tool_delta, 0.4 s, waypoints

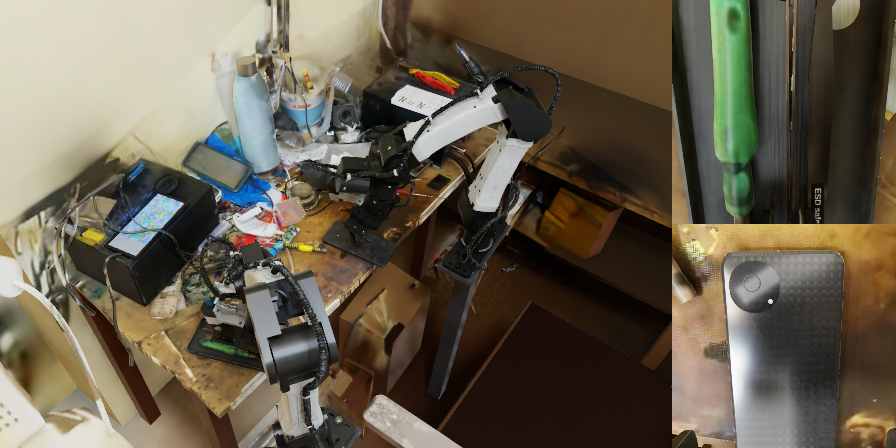R 67 976 887, -20 97 13, 50 -2 86, 93. L -160 1018 613, -20 98 5, 29 1 96, 13. Camera 1040, 0 74 68, 100 0 0

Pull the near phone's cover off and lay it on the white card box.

R504497536501502498501 L508504454497502503499
